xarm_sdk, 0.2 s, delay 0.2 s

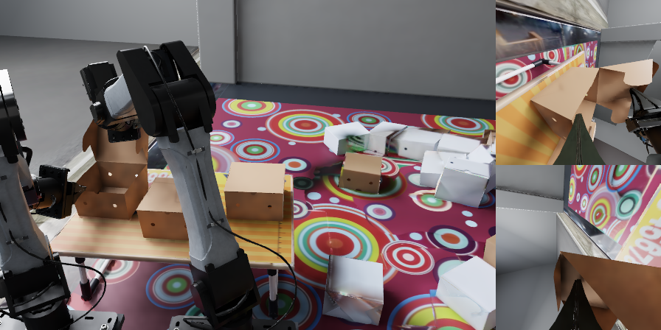R 476 142 164, 88 11 -47, -45 -14 -88, 0. L 318 217 72, 86 -25 -44, 42 -11 90, 0. Camera -430 -195 579, 86 5 -50, 6 -100 0
right.set_servo_cartesian([475.8, 141.8, 164.3, -117.8, -4.5, -80.8])
right.set_gripper_position(0)
left.set_servo_cartesian([318.3, 216.9, 72.4, 116.0, 0.8, 74.0])
left.set_gripper_position(0)

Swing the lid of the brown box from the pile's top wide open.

right.set_servo_cartesian([445.5, 141.3, 175.2, -118.4, -4.5, -81.7])
left.set_servo_cartesian([316.3, 218.6, 65.4, 117.5, 0.8, 74.8])
